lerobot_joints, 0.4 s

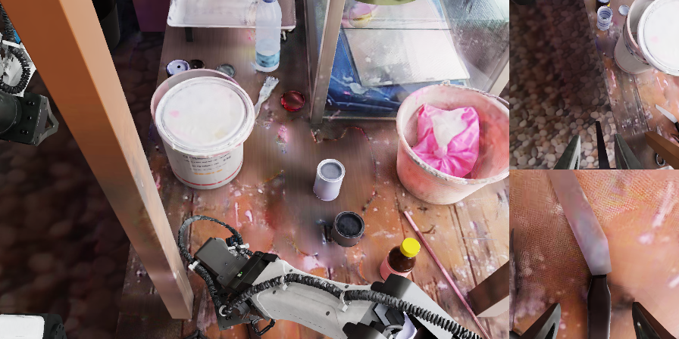R joints 65 110 67 -38 6 36, 172 16 15, 16 9 -98, 47 -88 0, 68. L joints 13 76 99 -83 7 11, 277 352 328, 50 -1 -86, 0 -100 2, 31. Camera -65 -57 865, 53 13 -84, 23 -97 0
{"right_j1.pos": 65.1, "right_j2.pos": 110.3, "right_j3.pos": 67.0, "right_j4.pos": -37.7, "right_j5.pos": 6.3, "right_j6.pos": 36.3, "right_grip.pos": 72, "left_j1.pos": 12.8, "left_j2.pos": 76.2, "left_j3.pos": 98.5, "left_j4.pos": -82.9, "left_j5.pos": 7.0, "left_j6.pos": 10.5, "left_grip.pos": 33}

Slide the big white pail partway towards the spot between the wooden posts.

{"right_j1.pos": 64.6, "right_j2.pos": 103.8, "right_j3.pos": 66.3, "right_j4.pos": -39.1, "right_j5.pos": 5.9, "right_j6.pos": 39.3, "right_grip.pos": 72, "left_j1.pos": 17.1, "left_j2.pos": 79.1, "left_j3.pos": 93.7, "left_j4.pos": -75.4, "left_j5.pos": 17.4, "left_j6.pos": 6.9, "left_grip.pos": 31}
